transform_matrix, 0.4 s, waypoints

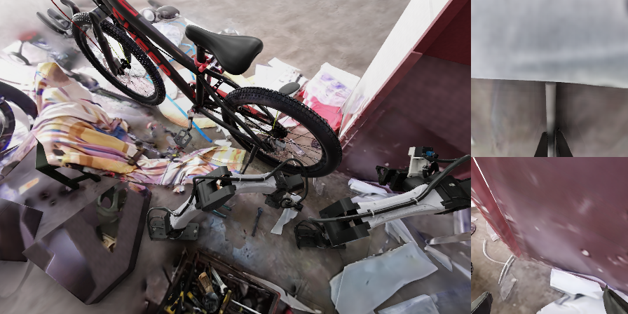R 185 -478 309, 83 -4 -56, -4 -100 1, 92. L 156 -128 14, 7 -14 -99, -89 43 -12, 6. Camera -156 38 916, 51 3 -86, 6 -100 0
right matrix: 0.556 -0.037 0.830 0.185 -0.011 -0.999 -0.036 -0.478 0.831 0.011 -0.556 0.309; gripper: 0.092
left matrix: -0.447 -0.892 0.069 0.156 -0.890 0.435 -0.140 -0.128 0.095 -0.124 -0.988 0.014; gripper: 0.006

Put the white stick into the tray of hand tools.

right matrix: 0.556 -0.036 0.830 0.185 -0.011 -0.999 -0.036 -0.478 0.831 0.011 -0.556 0.309
left matrix: -0.440 -0.896 0.064 0.152 -0.895 0.431 -0.114 -0.115 0.074 -0.107 -0.991 0.081; gripper: 0.000
